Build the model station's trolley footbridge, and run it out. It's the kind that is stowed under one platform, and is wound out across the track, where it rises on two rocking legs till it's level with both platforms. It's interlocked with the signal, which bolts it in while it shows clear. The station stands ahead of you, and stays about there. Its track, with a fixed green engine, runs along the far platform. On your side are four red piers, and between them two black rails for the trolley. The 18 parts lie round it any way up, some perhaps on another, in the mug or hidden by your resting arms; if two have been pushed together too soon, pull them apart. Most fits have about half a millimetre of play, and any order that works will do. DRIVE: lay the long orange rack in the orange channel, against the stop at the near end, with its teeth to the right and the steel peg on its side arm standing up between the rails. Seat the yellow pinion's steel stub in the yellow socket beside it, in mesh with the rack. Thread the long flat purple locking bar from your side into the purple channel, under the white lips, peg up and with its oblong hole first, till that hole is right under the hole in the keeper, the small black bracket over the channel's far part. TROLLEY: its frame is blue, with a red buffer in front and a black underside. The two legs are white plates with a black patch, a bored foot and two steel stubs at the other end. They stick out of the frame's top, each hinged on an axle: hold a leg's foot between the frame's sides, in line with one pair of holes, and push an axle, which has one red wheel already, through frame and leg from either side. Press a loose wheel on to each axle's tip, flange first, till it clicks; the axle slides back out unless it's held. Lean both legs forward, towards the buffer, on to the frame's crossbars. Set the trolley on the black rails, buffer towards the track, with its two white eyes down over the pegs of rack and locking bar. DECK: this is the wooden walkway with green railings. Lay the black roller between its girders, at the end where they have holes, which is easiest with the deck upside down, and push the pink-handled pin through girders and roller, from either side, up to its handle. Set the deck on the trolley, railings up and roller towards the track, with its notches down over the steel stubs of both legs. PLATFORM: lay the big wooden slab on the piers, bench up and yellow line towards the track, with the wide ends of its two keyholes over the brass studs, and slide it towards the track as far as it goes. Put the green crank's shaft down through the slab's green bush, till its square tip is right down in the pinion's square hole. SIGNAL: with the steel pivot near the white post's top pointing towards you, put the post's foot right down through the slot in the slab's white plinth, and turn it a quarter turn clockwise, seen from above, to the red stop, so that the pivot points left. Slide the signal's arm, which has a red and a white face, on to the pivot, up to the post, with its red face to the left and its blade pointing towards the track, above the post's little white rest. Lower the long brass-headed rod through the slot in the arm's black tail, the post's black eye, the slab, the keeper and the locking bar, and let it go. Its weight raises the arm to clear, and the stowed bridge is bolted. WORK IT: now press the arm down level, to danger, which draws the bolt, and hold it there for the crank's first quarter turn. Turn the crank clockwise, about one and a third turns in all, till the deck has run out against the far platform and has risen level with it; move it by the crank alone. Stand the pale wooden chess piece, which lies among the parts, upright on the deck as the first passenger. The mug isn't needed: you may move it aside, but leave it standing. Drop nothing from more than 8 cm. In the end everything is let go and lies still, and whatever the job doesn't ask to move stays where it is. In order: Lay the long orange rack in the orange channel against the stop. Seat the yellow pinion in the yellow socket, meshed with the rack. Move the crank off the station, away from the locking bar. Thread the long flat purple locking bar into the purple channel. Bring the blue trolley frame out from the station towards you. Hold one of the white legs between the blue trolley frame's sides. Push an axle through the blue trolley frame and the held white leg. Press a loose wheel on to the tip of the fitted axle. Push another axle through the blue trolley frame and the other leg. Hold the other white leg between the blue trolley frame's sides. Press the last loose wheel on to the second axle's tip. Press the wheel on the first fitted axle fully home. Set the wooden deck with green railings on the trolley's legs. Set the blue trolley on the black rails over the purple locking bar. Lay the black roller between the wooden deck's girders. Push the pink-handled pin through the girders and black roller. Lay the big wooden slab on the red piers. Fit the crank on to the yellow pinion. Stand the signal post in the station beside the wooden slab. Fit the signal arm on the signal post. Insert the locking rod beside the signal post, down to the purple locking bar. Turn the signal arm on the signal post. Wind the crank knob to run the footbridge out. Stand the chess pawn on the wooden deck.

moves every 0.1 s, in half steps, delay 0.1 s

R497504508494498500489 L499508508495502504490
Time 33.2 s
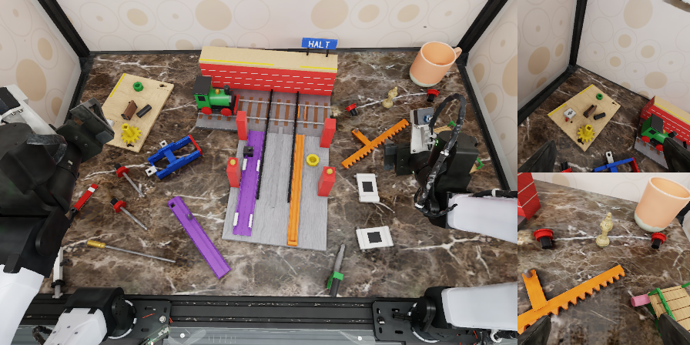C564 R585658349506551586598481504093 L417607333478530593589467531093

R492506515490494498489 L499518517491506505490
R483512533478488496484 L499538535482512513485
R477514547469484495490 L498548547475518519490
R467518544461478494484 L498552555474524522485
R461528531455476494489 L497548558477528522490
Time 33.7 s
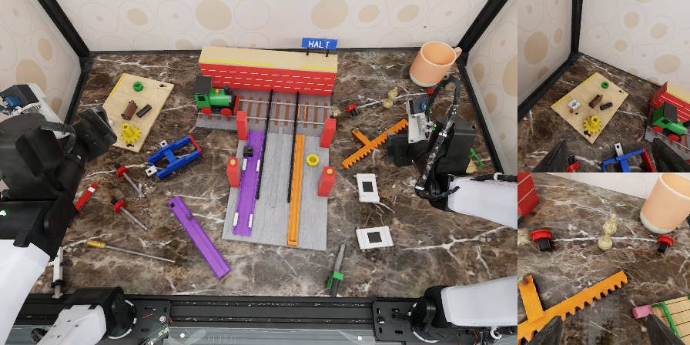C564 R584657356504559581597479511068 L416620339481545587592478531070

R467534510461480497494 L500526543486524517495
R467538499458480497489 L500522543489526518490
R468534496458478497489 L500528545489528518490
R469524501463480497494 L495530544489526515494
R466516500465480499489 L494544539486528512490
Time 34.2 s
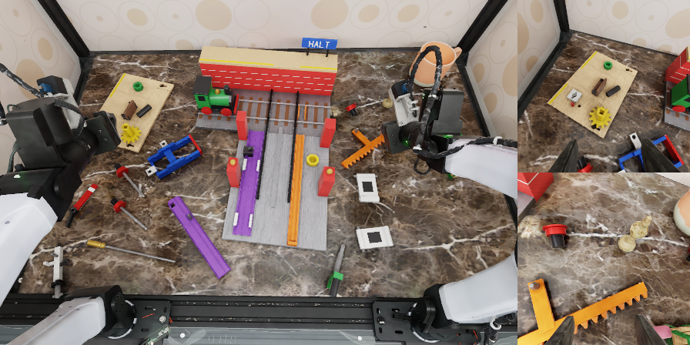C564 R579660361497575566595481526052 L414632346488558581597491521055

R465516493462478499489 L494544539486530512490
R467516492463480500494 L493540541489528512495
R465512488463478500500 L493548538489530509500
R466512479463480500500 L495546534491528508500
R468510478465480499500 L493542532494526508500
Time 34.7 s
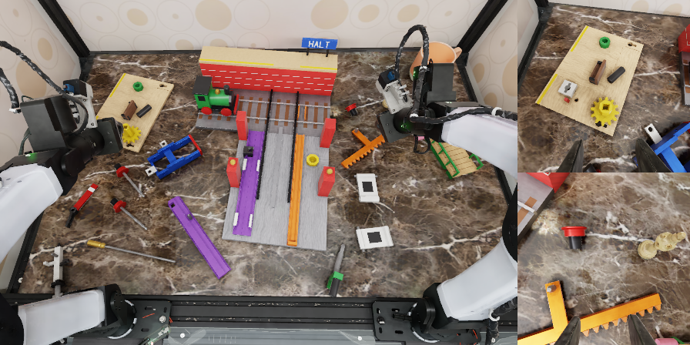C564 R574660363492585551591485538042 L412646351497569572600496508046

R473510478470484499500 L497528527497524505500
R472506474469482501500 L497518524500522506500
R472504474467482502500 L496512522501518504500
R471500475467482502500 L497512521503516503500
R473500475471484504500 L499510517501512502500
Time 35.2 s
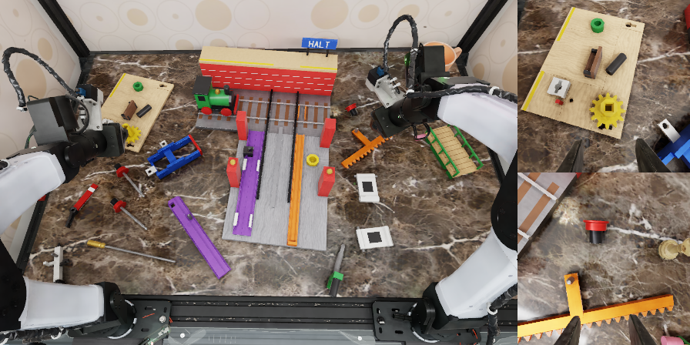C564 R570658362490592538587490548042 L411653354503573568600498498046

R474508470471486504500 L499500514504510502500
R474512470470486502500 L499492514504508502500
R472512474470486502500 L498488513506506500500
R474514480479488503500 L496490511506504500500
R480518480481490503500 L498494510
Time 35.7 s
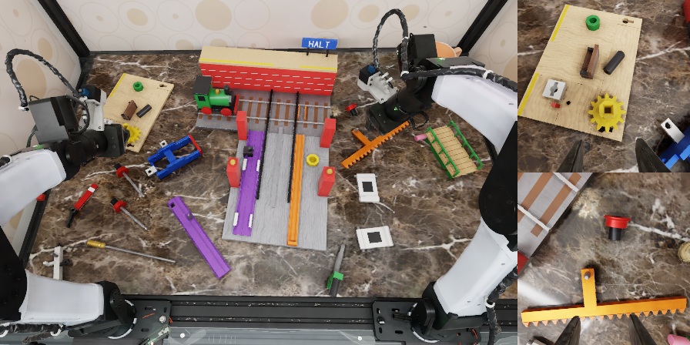C564 R567658360488596526584496554042 L411654354504573568600499495046

R487518482487492503500 L498494510
R488514486490494504500 L499494508
R489508491493496504500 L498494507
R491506492493496504500 L498494507
R489506494493496504500 L499496508
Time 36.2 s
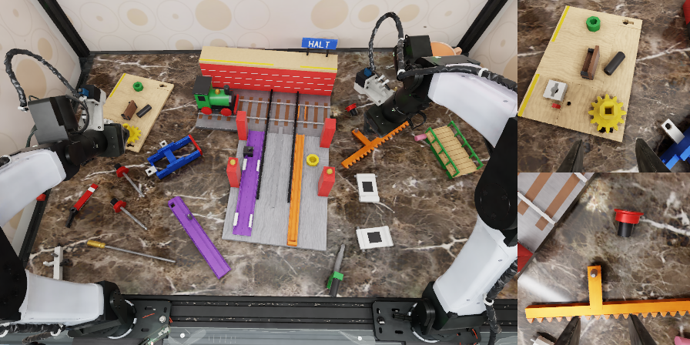C564 R567660359487597522583498555042 L411654354504573568600499496046

R489506494494496502500 L499496508
R489504494494496502500 L498494507
R490504495494496502500 L498496507
R490504495494496502500 L498496507
R490504495495496504500 L498496507
R490504495495496504500 L498496507
R490504495495496504500 L498496507
R490504495495496504500 L498496507
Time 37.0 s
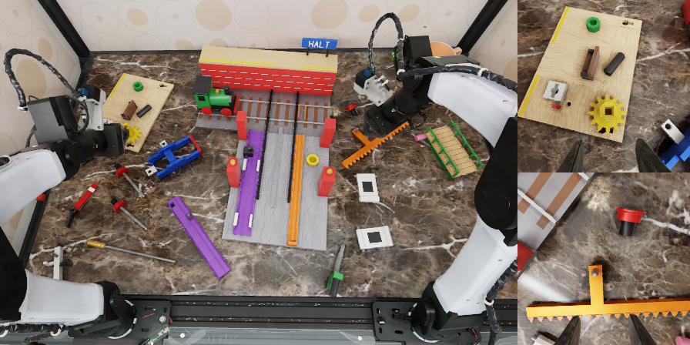C564 R567660358487597522583499556042 L411654355504573569600499495046

R490504495494496502500 L500496506
R490504495494498502500 L501496504
R495504497 L501494504
R495502497 L501496504
R496502498 L501496504
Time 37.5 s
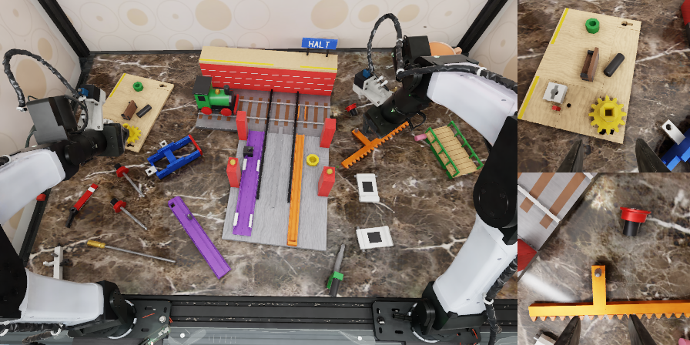C564 R566660358486597520583500556042 L411654355505572569600499494046

R496502498 L501496504
R496500498 L500496503
R496500498 L500496503
R496500498 L500496503
L500496503
hold
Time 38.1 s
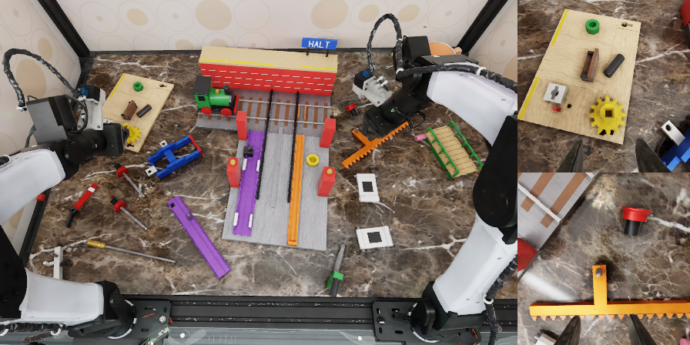C564 R566660358486597520583501556042 L411654355505572569600499494046

hold
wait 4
R498504501
R497510503502500499500
R494520505503498500500
R491530508
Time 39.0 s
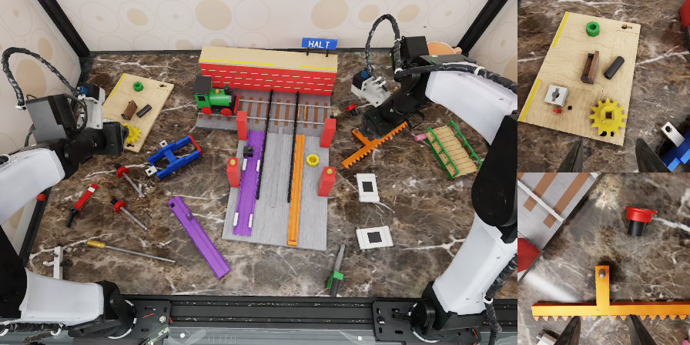C564 R565661358485597519582501557042 L411653356505572570600499494046

R492542509504498499500
R492546507
R494540505
R497532505
R500528506
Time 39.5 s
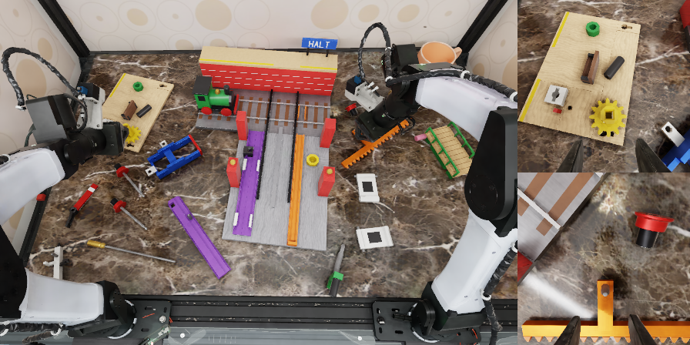C564 R563666359485597520581501558042 L411653356505572570600499494046

R500528503
R500530503
R500524500
R502524499
R502522499
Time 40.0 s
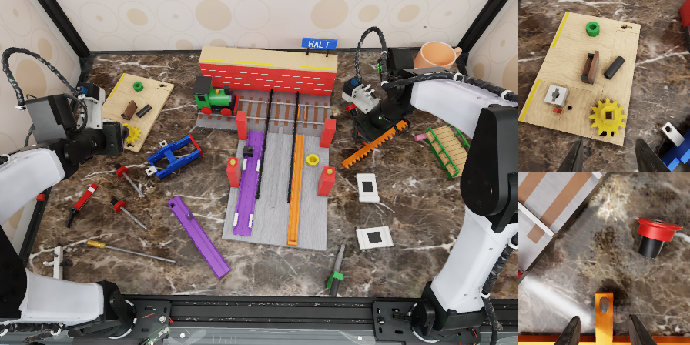C564 R562669361485597521581500559042 L411653356505572570600499494046

R503522497
R502518496
R503514495
R503512495
R503512495
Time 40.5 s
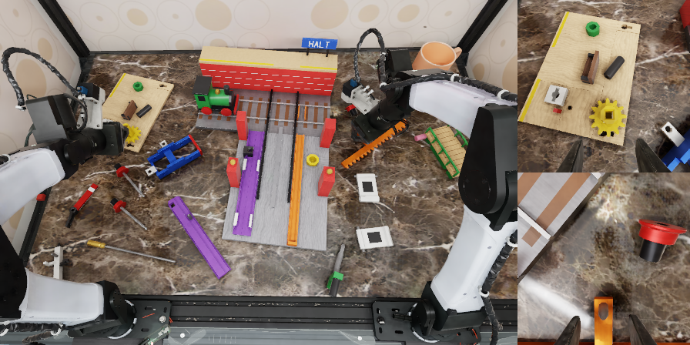C564 R562670361485597521581500559042 L411653356505572569600499494046

R503512495
R503510495
R503508497
R503504500
hold
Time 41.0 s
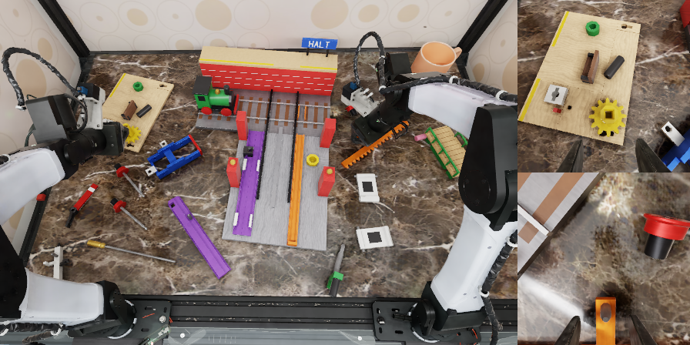C564 R562672360485597521581500558042 L411653355505572569600499494046

hold
hold
R502502499500500497460
R502502499500500497460
R502500499502500499480
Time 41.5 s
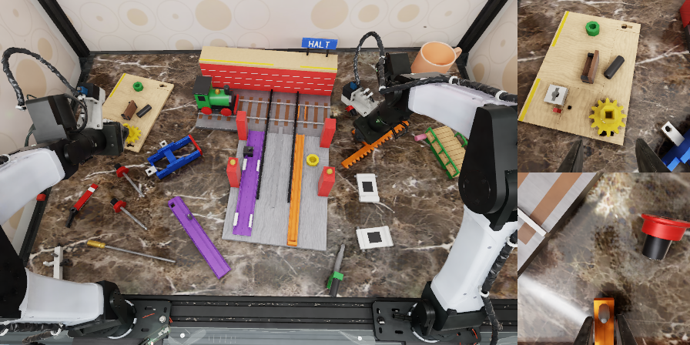C564 R562672360485597521581500558016 L411653355505572569600499494046

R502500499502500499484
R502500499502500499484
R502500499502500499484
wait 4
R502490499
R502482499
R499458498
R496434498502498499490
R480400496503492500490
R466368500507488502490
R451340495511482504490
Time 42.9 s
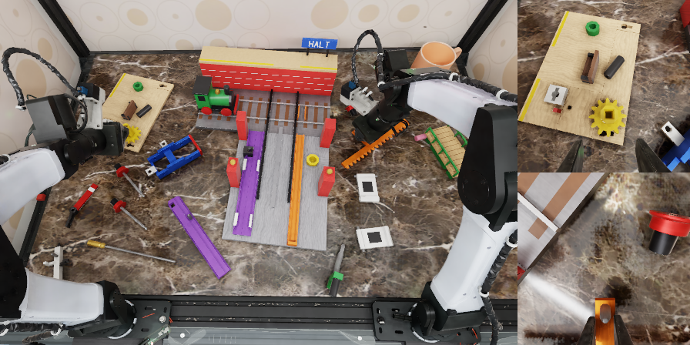C564 R560667359486597518580501560012 L411653355505572569600499494046

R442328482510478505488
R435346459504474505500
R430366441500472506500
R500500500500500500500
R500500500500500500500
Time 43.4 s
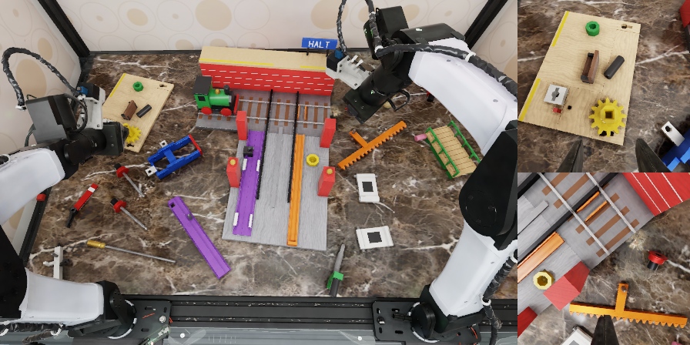C564 R547643358481596521572498570000 L411653355505572569600499494046

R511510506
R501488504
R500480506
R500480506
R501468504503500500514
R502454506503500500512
